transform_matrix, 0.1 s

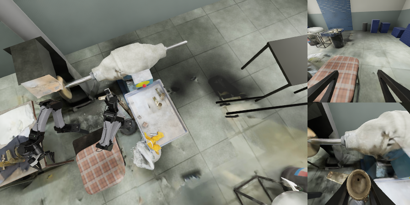R 209 -218 187, 87 29 -40, 32 -95 1, 38. L -309 222 190, -84 -49 -22, -50 86 -2, 92. Camera -254 -538 1336, 30 -3 -95, -7 -100 1
right matrix: 0.374 0.324 0.869 0.209 0.141 -0.946 0.292 -0.218 0.917 0.013 -0.399 0.187; gripper: 0.038
left matrix: -0.197 -0.504 -0.841 -0.309 -0.097 0.864 -0.495 0.222 0.976 -0.016 -0.219 0.190; gripper: 0.092

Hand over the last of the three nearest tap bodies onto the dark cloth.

right matrix: 0.233 0.401 0.886 0.209 0.150 -0.915 0.374 -0.189 0.961 0.046 -0.273 0.235; gripper: 0.000
left matrix: -0.191 -0.614 -0.766 -0.296 -0.113 0.789 -0.604 0.196 0.975 -0.029 -0.221 0.191
